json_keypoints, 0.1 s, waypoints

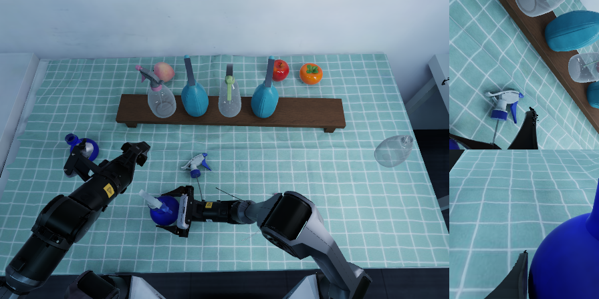R 210 170 49, 10 96 -25, 99 -9 5, 84. L 276 190 280, 74 -20 -64, 42 -61 67, 71. Camera 22 -18 857, 43 1 -90, -1 -100 -2
{"right": {"points": [197.8, 54.0, 78.5, 158.4, 174.4, 46.3, 261.4, 165.0, 51.9]}, "left": {"points": [187.2, 213.9, 356.6, 295.2, 162.2, 310.4, 257.2, 217.6, 249.1]}}

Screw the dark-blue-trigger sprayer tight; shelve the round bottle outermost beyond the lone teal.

{"right": {"points": [178.3, 68.0, 64.3, 152.8, 185.7, 34.6, 215.6, 183.5, 38.7]}, "left": {"points": [162.7, 215.9, 347.1, 262.1, 166.0, 282.7, 207.4, 214.3, 226.7]}}
